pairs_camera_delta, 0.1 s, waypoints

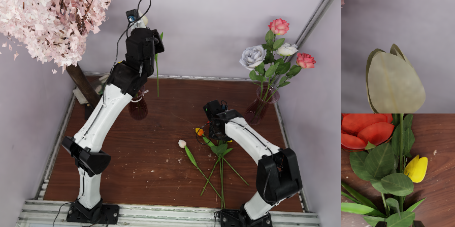R 235 96 940, 29 26 92, 95 8 -32, 22. L -78 -279 710, -1 -81 59, 96 -18 -22, 2. Camera 959, 1 -53 -85

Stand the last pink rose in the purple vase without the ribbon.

R: position x=+0 y=+7 z=+3 rotation rx=-2.5 ry=+0.8 rz=-0.7 grip=+1 | L: position x=-4 y=-2 z=-16 rotation rx=+0.6 ry=+0.7 rz=-0.2 grip=-2
